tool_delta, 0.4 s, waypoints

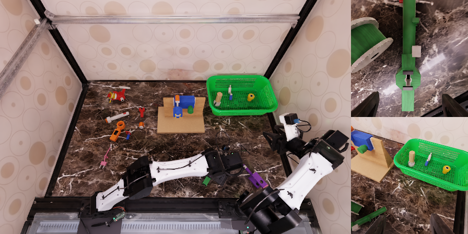R 383 650 341, -37 48 80, 91 -1 42, 53. L 168 836 234, 17 97 19, 82 -3 -57, 77. Camera 912, 0 85 53, 100 0 0

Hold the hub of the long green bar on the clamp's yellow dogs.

R501498502503504502501 L494496504503498499499
